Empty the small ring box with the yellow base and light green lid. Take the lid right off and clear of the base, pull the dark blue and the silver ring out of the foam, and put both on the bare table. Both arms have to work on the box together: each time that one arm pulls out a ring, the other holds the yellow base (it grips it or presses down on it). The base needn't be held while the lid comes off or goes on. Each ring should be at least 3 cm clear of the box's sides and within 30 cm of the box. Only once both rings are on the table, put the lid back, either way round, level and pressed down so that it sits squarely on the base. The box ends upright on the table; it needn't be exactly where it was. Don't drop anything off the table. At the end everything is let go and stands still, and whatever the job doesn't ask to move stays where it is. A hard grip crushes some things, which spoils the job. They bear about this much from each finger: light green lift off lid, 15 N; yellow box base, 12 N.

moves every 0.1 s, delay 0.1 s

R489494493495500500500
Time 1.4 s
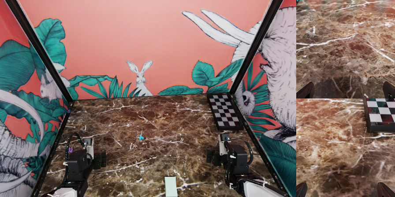C546 R578689342501559581600498500096 L425685339496556583600506502096

R479489487490500500500
R470481482486501501494
R471477480484503501494
R475484473479506500500
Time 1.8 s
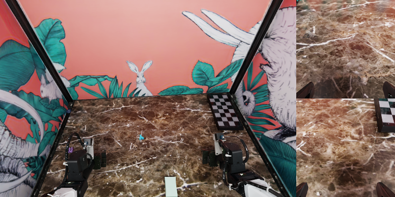C546 R569684339497564577600499505092 L425685339496556583600506502096

R477492467476507499500
R478493465475508498500
R479493466476508498500
R479495466477508497492
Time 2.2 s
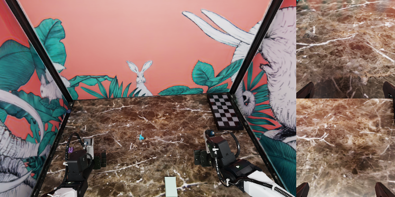C546 R557678332495577564600501507090 L425685339496556583600506502096

R479496466478508497492
R478496466478508497495
R477498468479508497495
R476501468480508497495
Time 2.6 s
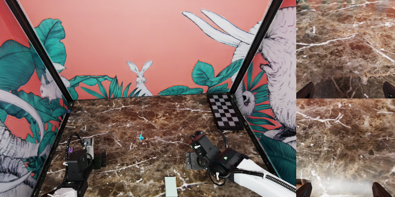C546 R546676324496589546600501507081 L425685339496556583600506502096

R474504467480507498500
R484503474485506498500
R482505475485506499500
R478507475485505499500
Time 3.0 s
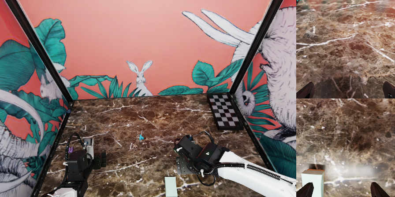C546 R537678316499595531600500504078 L425685339496556583600506502096

R469510472483504499500
R477507477486503499500
R481506479487504500492
R484505480488504500492
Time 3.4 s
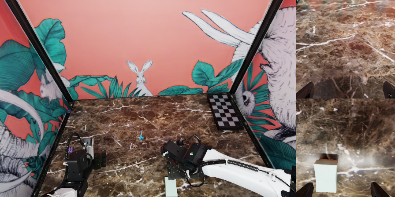C546 R528681309499598519600500504076 L425685339496556583600506502096

R482506480489503499500
R483506481490502498500
R489503485491502498500
R492501488492503498500
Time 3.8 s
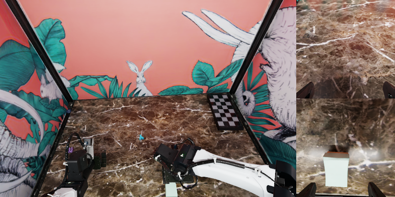C546 R521684305499599510600501503070 L425685339496556583600506502096

R495500489493503498500
R495501489494502497500
R496501489494501497500
R496501489494501497500
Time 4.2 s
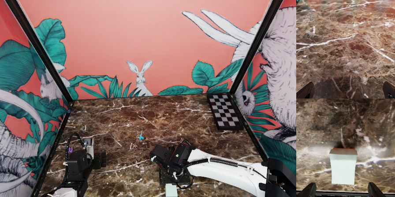C546 R518685303498600505600502502070 L425685339496556583600506502096

R497501490494501497500
R498500491495501497500
R501499492496501497500
R503498494497501497500
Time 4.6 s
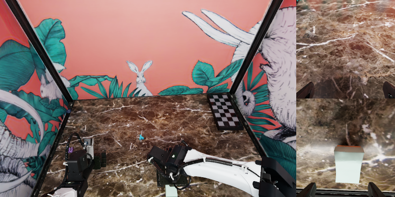C546 R516686301498600502600502502070 L425685339496556583600506502096

R504498494497501497500
R504498495497501497500
R504498495497501497500
R504498496498501497500
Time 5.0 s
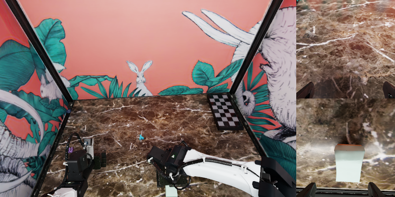C546 R516686301498600501600502502070 L425685339496556583600506502096

R503499497498501497500
R502500498
hold
hold
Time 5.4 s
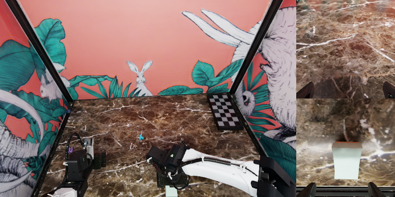C546 R517685300501600499600499501070 L425685339496556583600506502096

hold
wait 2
R501509501
R503518501501501501500
R503519501
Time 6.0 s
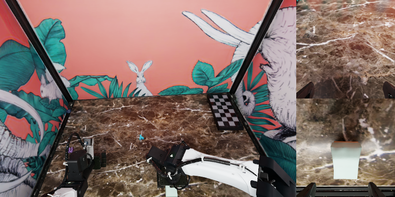C546 R517686300501600499600499500070 L425685339496556583600506502096

R504522501500502500500
R501519503
R501520503
R502519501
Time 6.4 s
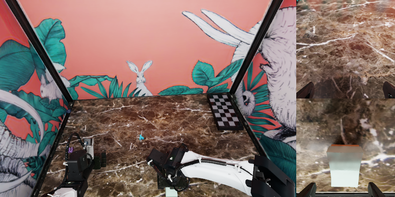C546 R517691299501600499600499500070 L425685339496556583600506502096

R502516501
R502514501
R502514501
R502515501
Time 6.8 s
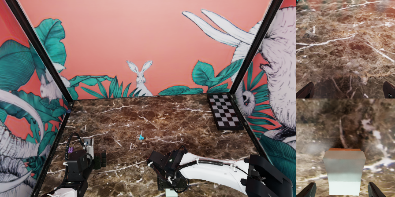C546 R517694299501600499600499500070 L425685339496556583600506502096

R502515501
R503512501
R503509501
R503506501
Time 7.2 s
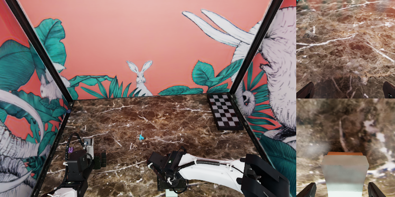C546 R517697299501600499600499500070 L425685339496556583600506502096

R504506500
R504506500
R504506500
R504505500
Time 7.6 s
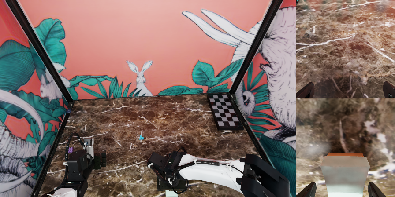C546 R517697299500600500600500500070 L425685339496556583600506502096

R502503501
hold
hold
hold
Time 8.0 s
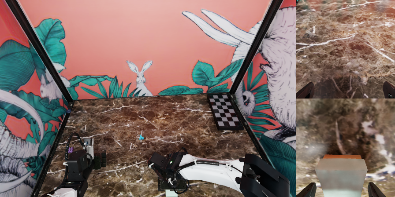C546 R518698300500600500600500499070 L425685339496556583600506502096

hold
hold
R501500499500500500479
R501500499500500500479
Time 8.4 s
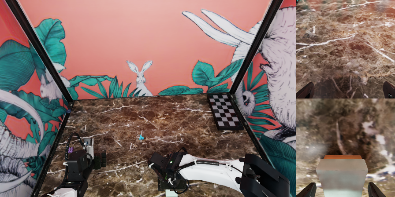C546 R518698300500600500600500499065 L425685339496556583600506502096

R501500500500500500488
hold
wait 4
R501498508500495500500
R502496517500490500500
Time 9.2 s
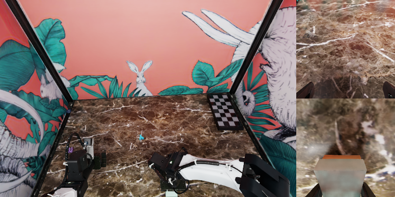C546 R518698300500600499600500499050 L425685339496556583600506502096

R504496530501483500500 L512496496501506499500
R504496540501476499500 L525492491501511498500
R503497541501473500500 L537488487502516498500
R502496539502471500500 L544488484502520497500
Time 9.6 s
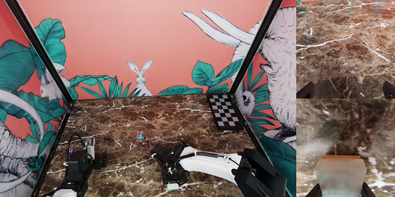C546 R520698308500600498599500510050 L429682338500554584600505497096

R502497531502474499500 L538494483500518498500
R502497529501474499500 L538498482499518498500
R502497531501475499500 L540499481499519498500
R503497530501477499500 L539498482499518498500
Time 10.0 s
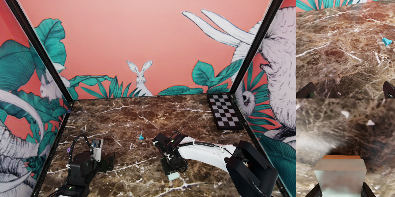C546 R521698318500600499595501532050 L442678335517550585598503478096

R502497528501478499500 L540499483500518498500
R502497525501479499500 L542500484501517498500
R502497525501480499500 L544499485501517498500
R501494520501484499500 L545501487502516498500
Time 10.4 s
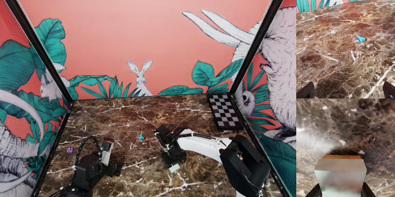C546 R522698327500600499588501548050 L455677331534550579592501460096

R501492515501487499500 L544501491503515497500
R500490510501490499500 L545500493504514496500
R499492506501492499500 L532496497505509496500
R500485505500495499500 L532495499506508495500
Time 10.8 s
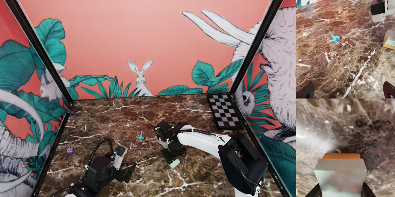C546 R522697331499600499582501557050 L470680326548552571582500443096

R499478504500496499500 L535496500506508494500
R499470504 L543501498505509495500
R499475503 L533497500505506495500
R510478494 L534492504507506493500
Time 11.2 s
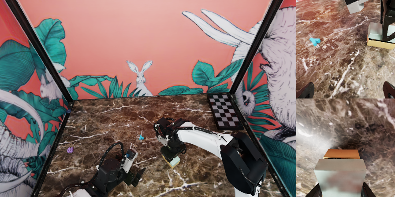C546 R521692332500600499580501559050 L481685324557552564575500434096

R521480486 L538489507508506492500
R528477481 L546494505507508492500
R523479484 L538490505507506492500
R524484483 L535487506507504491500
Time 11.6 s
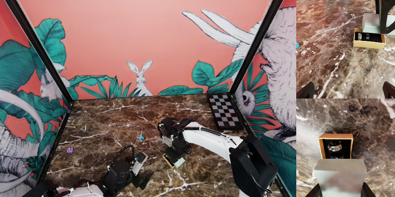C546 R527689329500600498581501559050 L491690323562552559569500427096

R528492480 L534486507507504491500
R535496475 L538492505506506492500
R525493484503498500500 L530492504505504493500
R523495487504498501500 L525491503505504494500
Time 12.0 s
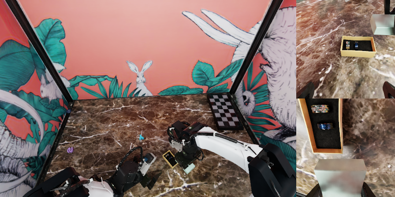C546 R538688321502600496581501559050 L500691323567548556564500423096

R524499486504497501500 L523490503505503494500
R531504481503498501500 L524493503504504494500
R522500488504498501500 L518494502503503495500
R510506497505497502500 L512492502503502496500
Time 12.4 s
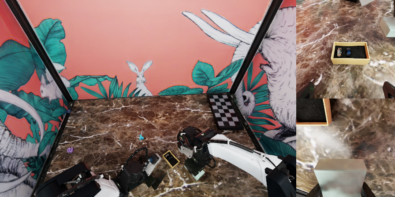C546 R547689315502600496581501558050 L506692323570545554561500421096

R501513504505497502500 L508490503503501496500
R501518504504497501500 L507490503503501496500
R500516505503498501500 L507491503503500496500
R499514506503498501500 L507492502502500497500
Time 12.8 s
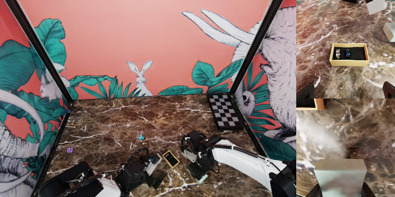C546 R550694313501600497581501559050 L507691323571544555561500421096

R499512506503498501500 L506494502502500497500
R499511505503498500500 L503496501
R498509505
R498509505
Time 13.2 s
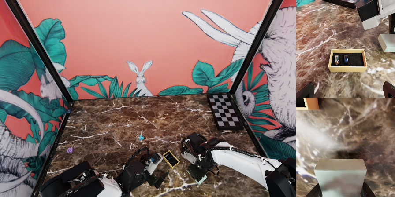C546 R550697313500600498580501559050 L509689324573541555560500420096

R498510504
R499508503 L499502500
R499505503 L499502499
R498502504 L499502499
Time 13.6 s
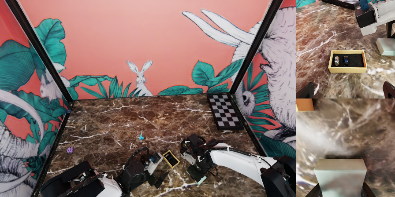C546 R550700313500600499580500559050 L509689324573541555560500420096

R499501503
R499501503 L499502499
R499500502
hold
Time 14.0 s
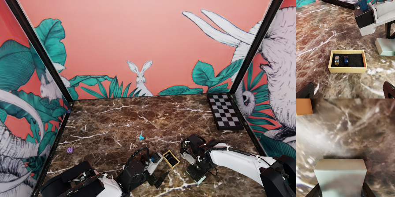C546 R550701314500600500580500560050 L509689324573541555560500420096

hold
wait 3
R500499501500500500516
R500498501500500500516
R500484501500500501509
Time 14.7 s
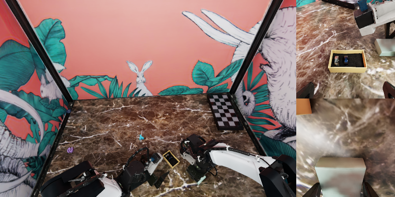C546 R550701314501600500580499560061 L509689324573541555560500420096

R499471501
R495460504499506501500
R492455505497512502500
R491465505494519502500
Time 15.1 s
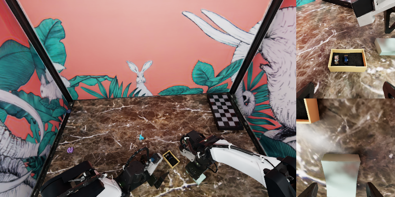C546 R549694317501600501580499560065 L509690324573541555560500420096

R491478502491524501500
R490492499488527501491
R489499500487529502491
R487499502489530503490
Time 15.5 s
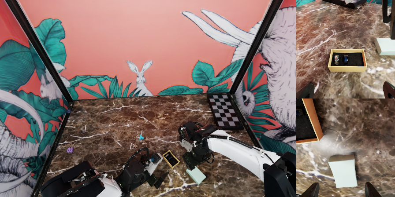C546 R545687321501600497590501544059 L509690324573541555560500420096

R485497506490531503495
R484497507490531503492
R484497508490531504495
R485498507490532504492
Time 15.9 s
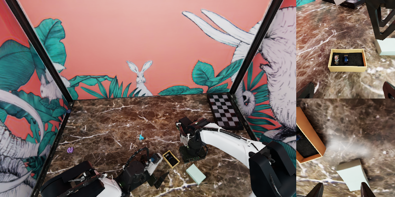C546 R541688325498599490598504520049 L509690324573541555560500420096

R485498506490532503495
R485497507490532503492 L507508505
R484497507489531503494 L513516510500501501500
R485497507489531503492 L521518515
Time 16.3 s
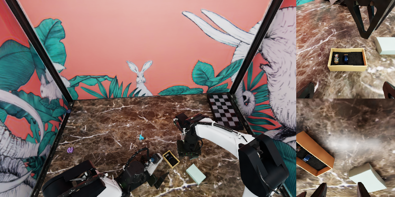C546 R536689329493599485600506493039 L509692324572543555560500420096

R485498507489531503495 L528510520502501498500
R485498507489531503492 L529497522504501495500
R484498507489531503494 L526493519504501496500
R484497508489532503492 L517491512503501497500
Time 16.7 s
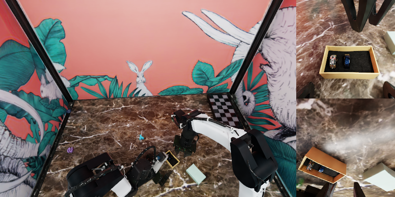C546 R532689333487597482594507467029 L515699329571545554560500420096

R484497508489532503495 L511492508502501497500
R485497508489530503492 L506495504
R487498507489527503494 L505497503
R489498505490524503500 L505495503
